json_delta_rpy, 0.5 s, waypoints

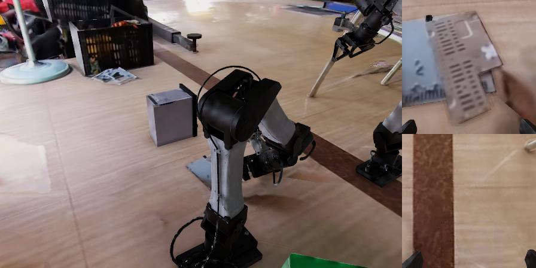R 276 -383 319, 49 -2 -87, -1 -100 1, 95. L 175 101 65, 71 -4 -70, -7 -100 -1, 95. Camera -335 581 611, 73 -43 -53, -50 -87 0

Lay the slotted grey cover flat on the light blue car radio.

{"left": {"position": {"x": 17.4, "y": -2.9, "z": -39.7}, "rotation": {"roll": 0.3, "pitch": 0.2, "yaw": -0.1}}}
